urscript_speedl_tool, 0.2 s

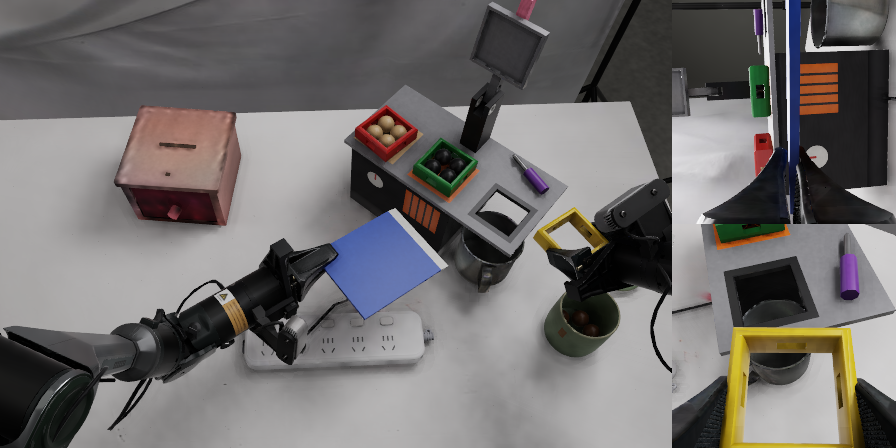R 293 655 359, -41 69 59, 83 3 55, 63. L -15 696 360, 80 13 59, -10 99 -7, 4. Camera 847, 0 86 51, 100 0 0

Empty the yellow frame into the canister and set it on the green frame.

speedl(in_tool([0.120, -0.041, 0.060, 0.16, -0.01, -0.16]), a=5) # right
rq_move(120) # right
speedl(in_tool([-0.131, -0.015, -0.058, 0.07, -0.22, -0.04]), a=5) # left
rq_move(255) # left
